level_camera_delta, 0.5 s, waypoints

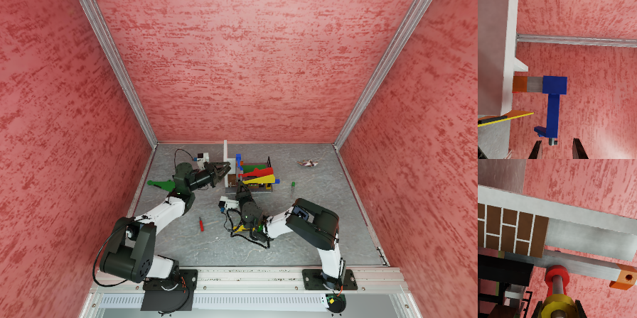R 20 745 474, -18 2 98, -22 -98 -2, 26. L -38 626 484, 85 2 53, 2 -100 0, 24. Camera 892, 1 77 64, 100 -1 0

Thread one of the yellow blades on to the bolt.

R499502514499499498474 L500500500500500500501
